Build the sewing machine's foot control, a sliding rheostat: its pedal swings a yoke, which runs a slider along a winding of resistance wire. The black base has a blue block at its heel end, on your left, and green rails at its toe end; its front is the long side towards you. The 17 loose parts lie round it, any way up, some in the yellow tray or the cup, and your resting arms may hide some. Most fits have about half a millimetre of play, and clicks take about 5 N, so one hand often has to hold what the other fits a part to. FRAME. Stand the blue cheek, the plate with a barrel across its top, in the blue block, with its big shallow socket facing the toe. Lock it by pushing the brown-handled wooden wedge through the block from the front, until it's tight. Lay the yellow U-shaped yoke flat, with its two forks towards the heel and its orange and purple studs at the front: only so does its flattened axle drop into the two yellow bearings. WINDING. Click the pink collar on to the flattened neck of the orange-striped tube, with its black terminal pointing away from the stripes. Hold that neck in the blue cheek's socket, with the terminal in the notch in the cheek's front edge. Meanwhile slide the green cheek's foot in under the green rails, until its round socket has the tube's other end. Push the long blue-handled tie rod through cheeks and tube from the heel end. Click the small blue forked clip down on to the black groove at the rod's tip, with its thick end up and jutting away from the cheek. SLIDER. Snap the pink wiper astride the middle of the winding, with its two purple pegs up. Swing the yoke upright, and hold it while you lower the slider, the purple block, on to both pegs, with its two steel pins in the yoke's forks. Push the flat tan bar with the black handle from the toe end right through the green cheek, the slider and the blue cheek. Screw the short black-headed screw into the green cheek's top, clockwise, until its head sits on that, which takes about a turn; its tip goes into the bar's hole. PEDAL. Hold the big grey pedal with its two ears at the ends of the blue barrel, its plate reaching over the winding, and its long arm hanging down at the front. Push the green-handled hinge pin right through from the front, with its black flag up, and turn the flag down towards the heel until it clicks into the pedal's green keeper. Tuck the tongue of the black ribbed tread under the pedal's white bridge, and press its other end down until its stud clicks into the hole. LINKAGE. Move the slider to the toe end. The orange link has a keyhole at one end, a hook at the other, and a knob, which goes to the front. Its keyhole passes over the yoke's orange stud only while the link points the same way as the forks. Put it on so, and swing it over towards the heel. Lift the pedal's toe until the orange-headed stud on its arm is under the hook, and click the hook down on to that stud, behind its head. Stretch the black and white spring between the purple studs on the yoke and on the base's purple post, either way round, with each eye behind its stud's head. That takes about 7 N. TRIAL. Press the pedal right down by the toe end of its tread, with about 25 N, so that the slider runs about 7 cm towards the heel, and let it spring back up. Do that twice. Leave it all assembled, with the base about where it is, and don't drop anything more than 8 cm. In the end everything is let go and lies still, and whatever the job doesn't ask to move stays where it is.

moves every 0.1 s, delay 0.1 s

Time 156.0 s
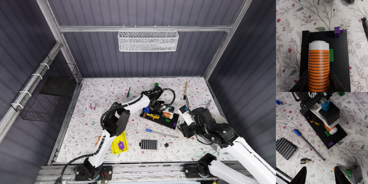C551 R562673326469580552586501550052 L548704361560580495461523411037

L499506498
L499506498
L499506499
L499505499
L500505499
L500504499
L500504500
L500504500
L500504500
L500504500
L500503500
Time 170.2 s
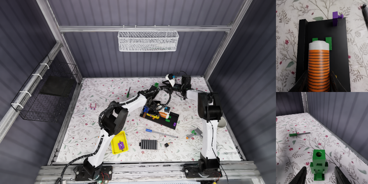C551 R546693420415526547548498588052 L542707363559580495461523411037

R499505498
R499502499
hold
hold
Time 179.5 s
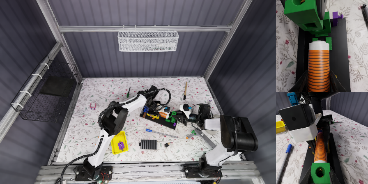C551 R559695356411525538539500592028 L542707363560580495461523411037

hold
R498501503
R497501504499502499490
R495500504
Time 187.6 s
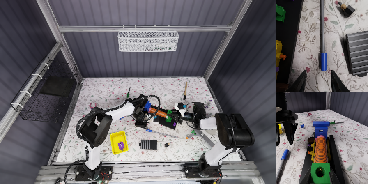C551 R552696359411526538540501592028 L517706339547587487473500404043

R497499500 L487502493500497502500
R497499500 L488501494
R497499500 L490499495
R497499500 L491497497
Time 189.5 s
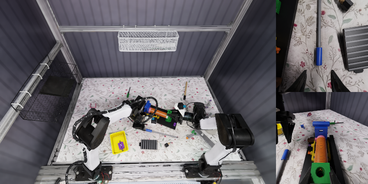C551 R552696359411526538540501592028 L513706337546588489476501403043

R497499500 L515522502
R497499500 L512518501
R497499500 L510516500
R497499500 L508514498
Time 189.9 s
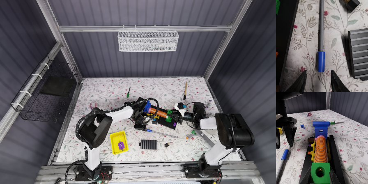C551 R552696359411526538540501592028 L516710338547588490476502403043

R497499500 L507517496
R497499500 L507518495498501501500
R497499500 L507518496
R497499500 L507517496498501502500
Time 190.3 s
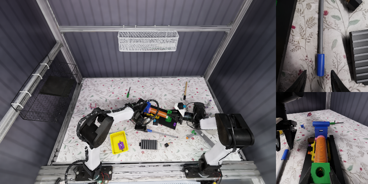C551 R552696359411526538540501592028 L517712337547588490477502403043

R497499500 L506514496
R497499500 L505512497
R497499500 L504510498
R497499500 L504509498
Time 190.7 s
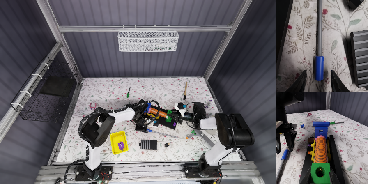C551 R552696359411526538540501592028 L517714337547588489476501403043

R497499500 L504509498
R497499500 L503509498
R497499500 L503508498
R497499500 L502504500
R497499500
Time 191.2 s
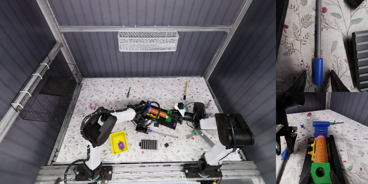C551 R552696359411526538540501592028 L518716336546588488476500403043

R497499500
R497499500
R497499500
R497499500
R497499500
R497499500 L500500500500500500460
R497499500 L500499500500500500460
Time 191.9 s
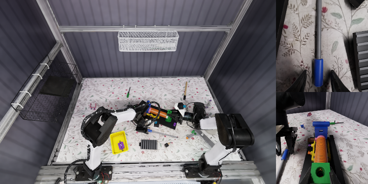C551 R552696359411526538540501592028 L518717336546588488476500403032

R497499500 L500499500500500500479
R497499500 L500499500500500500486
R497499500 L500499500500500499486
R497499500 L500499500500500500486
R497499500 L497483496498501501490
R497499500 L494467492496501503490
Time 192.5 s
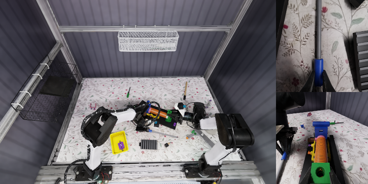C551 R552696359411526538540501592028 L518717336546588488476500403015

R497499500 L493450495498502500490
R497499500 L494436499501503496490
R497499500 L487426504504504489490
R497499500 L480423507505505484490
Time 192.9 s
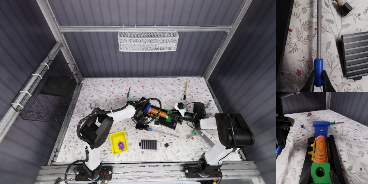C551 R552696359411526538540501592028 L517706335544589486475498403015

R497499500 L473424508504505482490
R497499500 L472425506504506480490
R497499500 L475424504505508479490
R497499500 L476424502505508479490
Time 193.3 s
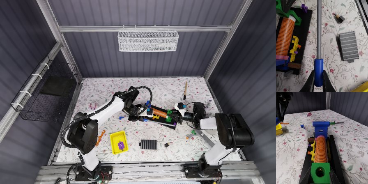C551 R552696359411526538540501592028 L508685342556582492476507403015

R497499500 L475424504507507480490
R497499500 L473425506508507480490
R497499500 L470443508509504486490
R497499500 L468460509510501491490
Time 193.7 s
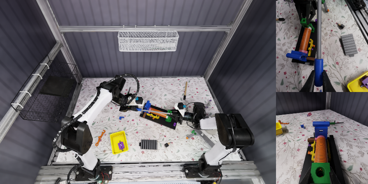C551 R552696359411526538540501592028 L499666349569573497477519405015

R497499500 L467477510510499496490
R497499500 L476482506509499497490
R497499500 L476488509510497500490
R497499500 L474494511511495503490
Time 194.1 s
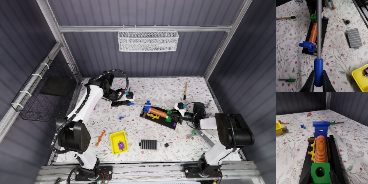C551 R552696359411526538540501592028 L488662354570571505481525405015

R497499500 L468501516512492506490
R497499500 L473503513510493505490
R497499500 L472507514509493507490
R497499500 L470509516510492508490
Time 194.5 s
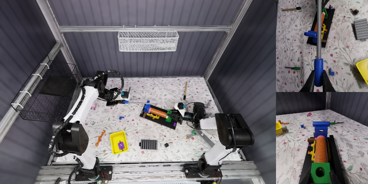C551 R552696359411526538540501592028 L480664359565574515487530405015

R497499500 L463512519510490509490
R497499500 L469508515510492508490
R497499500 L469507516510492508490
R497499500 L468508517510492509490
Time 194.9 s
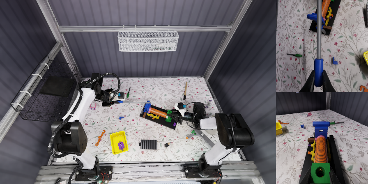C551 R552696359411526538540501592028 L470671363557579524494533406015

R497499500 L462510519510490510490
R497499500 L471505515509493508490
R497499500 L474510514508495509490
R497499500 L475515515507498510490
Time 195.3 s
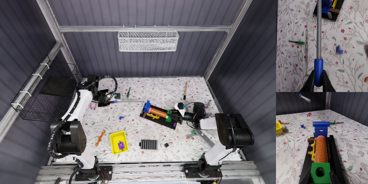C551 R552696359411526538540501592028 L461676368547582532499536407015

R497499500 L471522516505498511490
R497499500 L479530518502504511490
R497499500 L489539519498511510490
R497499500 L497536516496514508490
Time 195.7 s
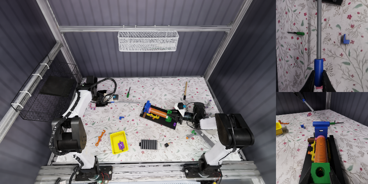C551 R552696359411526538540501592028 L455684372539586533496537407015

R497499500 L501523526498515504490
R497499500 L505509534500516499490
R497499500 L507501532501514497490
R497499500 L520505521496516493490
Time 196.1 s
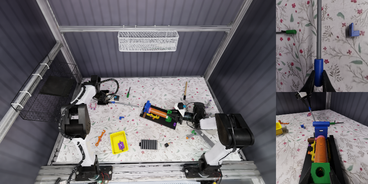C551 R552696359411526538540501592028 L454694382538589524483532407015

R497499500 L532508510491518490490
R497499500 L532505504491515490490
R497499500 L533506503491514490490
R497499500 L528504502492513490490
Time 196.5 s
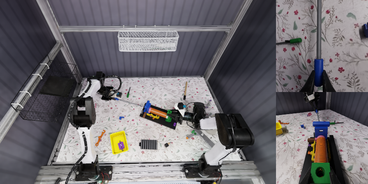C551 R552696359411526538540501592028 L460699390544589514471529409015

R497499500 L526502508494512490490
R497499500 L524504505494510491490
R497499500 L518501496494507493490
R497499500 L514501492495505494490
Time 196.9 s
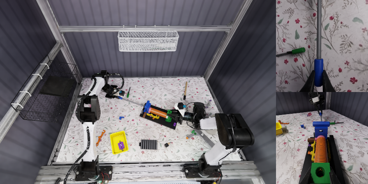C551 R552696359411526538540501592028 L466702395550587506464527411015

R497499500 L511501492496503495490
R497499500 L509503495498503495490
R497499500 L509506496498502496490
R497499500 L510507497498502496490
